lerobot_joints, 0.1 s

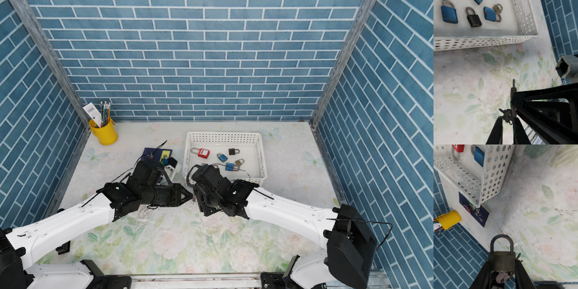R joints 53 81 59 -28 8 116, 244 -5 163, 47 43 -77, -75 -28 -61, 29. L joints -40 74 48 -18 20 -39, 237 30 169, 30 -70 -65, -28 -72 64, 13. Camera -130 -51 868, 64 -2 -77, -1 -100 1
{"right_j1.pos": 53.4, "right_j2.pos": 81.5, "right_j3.pos": 59.1, "right_j4.pos": -28.1, "right_j5.pos": 7.5, "right_j6.pos": 115.5, "right_grip.pos": 32, "left_j1.pos": -39.8, "left_j2.pos": 73.9, "left_j3.pos": 48.2, "left_j4.pos": -18.3, "left_j5.pos": 20.4, "left_j6.pos": -39.2, "left_grip.pos": 14}

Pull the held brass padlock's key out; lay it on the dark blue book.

{"right_j1.pos": 53.1, "right_j2.pos": 81.4, "right_j3.pos": 59.1, "right_j4.pos": -28.0, "right_j5.pos": 7.3, "right_j6.pos": 115.6, "right_grip.pos": 0, "left_j1.pos": -40.2, "left_j2.pos": 75.4, "left_j3.pos": 48.2, "left_j4.pos": -16.9, "left_j5.pos": 21.3, "left_j6.pos": -39.3, "left_grip.pos": 0}
